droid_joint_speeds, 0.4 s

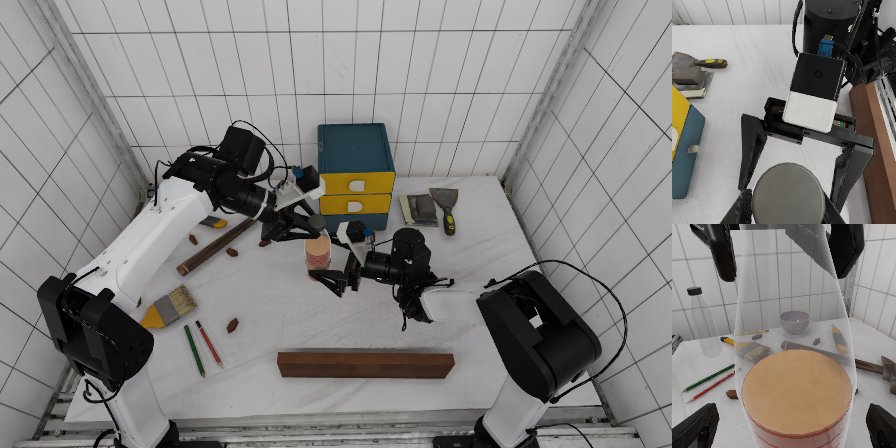R joints 28 100 44 52 -46 -2, 338 8 191, 28 96 -4, 96 -28 -1, 93. L joints -23 106 110 -64 47 52, 341 21 280, 1 -81 -59, -100 -1 0, 35. Camera -93 -14 805, 64 -1 -77, -2 -100 0

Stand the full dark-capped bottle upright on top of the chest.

[0.00, 0.00, 0.00, 0.01, 0.00, -0.01, 0.00, 0.00, 0.00, 0.00, 0.00, 0.00, 0.00, 1.00]
